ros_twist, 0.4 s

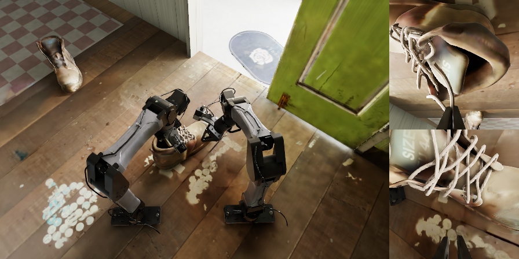R 284 -56 154, -11 64 -76, 83 -36 -43, 12. L 282 101 224, 28 17 -94, -62 79 -4, 4. Camera -173 -31 1008, 51 1 -86, -1 -100 -3

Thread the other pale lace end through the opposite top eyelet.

right_twist: {linear: {x: 0.000, y: 0.000, z: 0.000}, angular: {x: 0.00, y: 0.00, z: 0.00}}
right_gripper: {position: 0.012}
left_twist: {linear: {x: -0.010, y: 0.001, z: -0.001}, angular: {x: 0.07, y: -0.09, z: 0.05}}
left_gripper: {position: 0.000}
